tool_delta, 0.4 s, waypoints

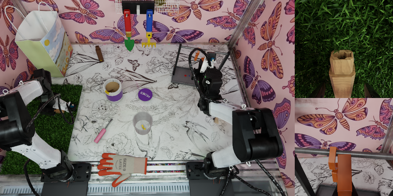R 261 647 542, 7 12 99, 100 0 -7, 10. L -453 815 374, -26 96 3, -10 1 -99, 53. Camera 849, 1 88 48, 100 -2 0

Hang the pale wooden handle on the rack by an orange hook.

R500500500500500500490 L502498508500501500499
